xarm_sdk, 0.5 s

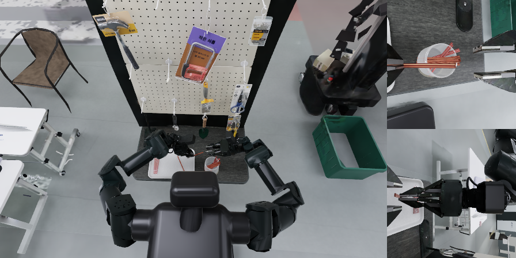R 461 -75 268, 3 93 -35, 100 -3 0, 24. L 465 25 199, -4 -57 -82, -100 8 -1, 3. Camera -160 -28 1394, 56 3 -83, 3 -100 -2
right.set_servo_cartesian([460.5, -75.2, 268.4, -179.5, -69.3, 87.9])
right.set_gripper_position(194)
left.set_servo_cartesian([465.1, 25.4, 198.6, -179.6, -35.0, -95.0])
left.set_gripper_position(25)

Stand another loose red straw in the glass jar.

right.set_servo_cartesian([460.4, -66.8, 271.9, -180.3, -67.9, 89.1])
right.set_gripper_position(192)
left.set_servo_cartesian([461.7, 25.9, 196.8, -179.9, -38.1, -91.3])
left.set_gripper_position(2)
